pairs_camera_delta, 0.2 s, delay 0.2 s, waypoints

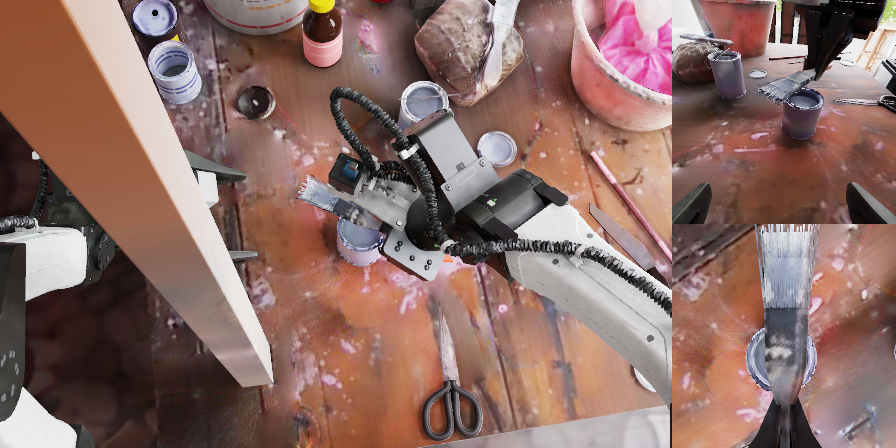R 60 7 912, -39 8 92, 44 -86 26, 6. L -108 -9 934, 96 -7 28, 16 94 -30, 93. Camera 956, 0 -31 -95

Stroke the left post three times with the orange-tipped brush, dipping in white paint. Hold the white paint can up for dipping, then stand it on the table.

R: position x=+14 y=+8 z=+12 rotation rx=-2.4 ry=+3.6 rz=-0.3 grip=-6 | L: position x=+0 y=+0 z=+0 rotation rx=-0.3 ry=-0.1 rz=+0.1 grip=+1
